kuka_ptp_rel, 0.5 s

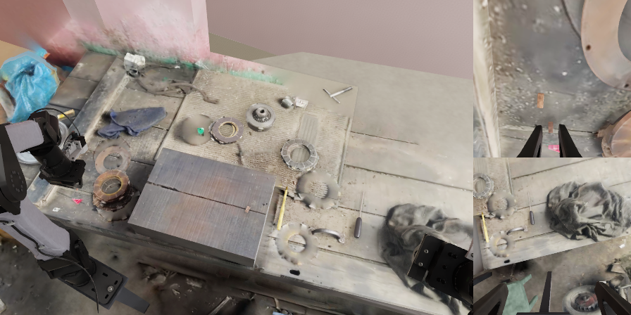R joints -14 76 99 -85 -6 -11, 273 -355 322, 48 1 -88, -1 -100 -2, 92. L joints 45 96 51 -45 1 25, 182 494 19, -1 -1 -100, 34 -94 1, 19. Camera 8 -110 861, 47 24 -85, 45 -89 0

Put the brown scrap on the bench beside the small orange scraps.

L: PTP_REL {A1 -1.37, A2 -6.86, A3 8.32, A4 -15.06, A5 0.24, A6 -0.48}
L: GRIP(19.1)
